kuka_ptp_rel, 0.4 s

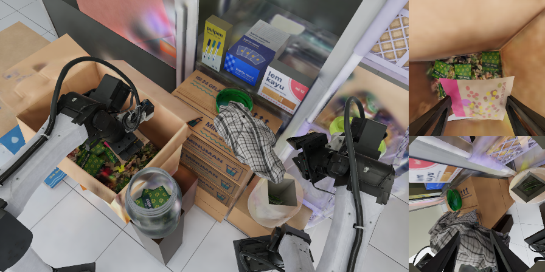R joints -32 51 68 -75 -29 47, 204 -335 686, 66 17 -73, -68 -29 -68, 50. L joints -33 101 95 -65 4 23, 328 81 601, 24 -24 -94, -83 -55 -7, 82. Camera -81 -10 1297, 49 -15 -86, -16 -98 8

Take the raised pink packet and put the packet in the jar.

R: PTP_REL {A1 5.77, A2 3.64, A3 8.20, A4 -2.08, A5 -16.13, A6 -15.05}
R: GRIP(55.0)
L: PTP_REL {A1 -9.31, A2 3.50, A3 16.85, A4 -3.77, A5 1.05, A6 11.10}
L: GRIP(77.8)
